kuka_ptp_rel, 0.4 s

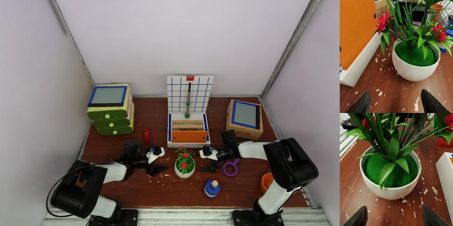R joints 17 100 41 -10 -59 -71, 239 -78 60, -12 87 -48, 99 16 4, 74. L joints -17 83 19 25 50 33, 237 96 81, 23 -88 -41, -97 -25 -1, 71. Camera -117 54 883, 63 2 -78, 1 -100 -1

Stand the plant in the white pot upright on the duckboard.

R: PTP_REL {A1 0.00, A2 -0.09, A3 -0.19, A4 0.32, A5 0.08, A6 0.09}
R: GRIP(73.8)
L: PTP_REL {A1 -4.18, A2 2.91, A3 -0.42, A4 3.12, A5 -2.17, A6 -1.19}
L: GRIP(71.7)
